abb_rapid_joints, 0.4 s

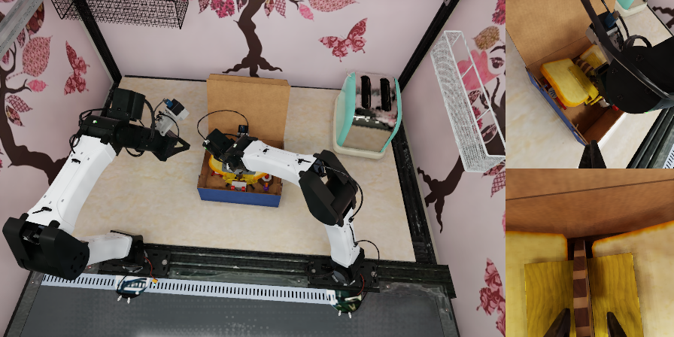R joints 55 116 88 -46 26 54, 315 13 80, 51 -5 -86, -5 -100 2, 30. L joints -8 69 68 -57 36 19, 261 162 239, 32 -65 -69, -68 -66 31, 0. Camera -184 -35 915, 50 1 -87, 6 -100 2
T_ROB_R: MoveAbsJ [54.5,115.5,88.2,-46.1,26.4,53.9], vmax, fine, tool0;
T_ROB_R: g_MoveTo 29.9;
T_ROB_L: MoveAbsJ [-8.5,69.1,67.9,-57.4,35.9,18.6], vmax, fine, tool0;
T_ROB_L: g_MoveTo 0.0;

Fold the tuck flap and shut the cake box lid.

T_ROB_R: MoveAbsJ [55.7,112.0,97.1,-58.7,25.7,54.9], vmax, fine, tool0;
T_ROB_R: g_MoveTo 30.4;
